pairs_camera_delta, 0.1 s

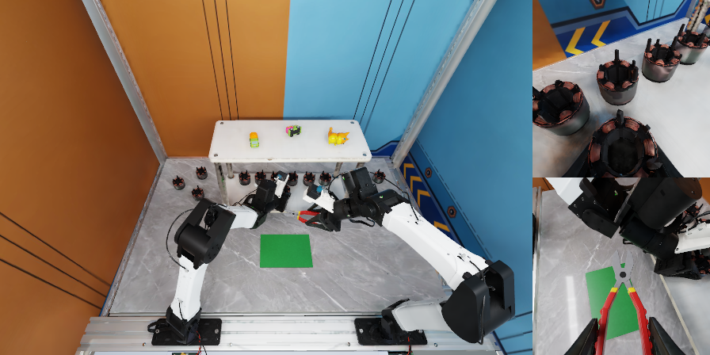R 138 123 766, -73 28 62, 26 -72 64, 46. L 70 61 996, 50 -26 82, 83 42 -37, 49. Camera 874, 0 -66 -76

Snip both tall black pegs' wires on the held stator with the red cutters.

R: position x=+0 y=+0 z=+0 grip=-1 | L: position x=+0 y=-2 z=+3 rotation rx=+0.5 ry=-1.0 rz=-1.1 grip=-41
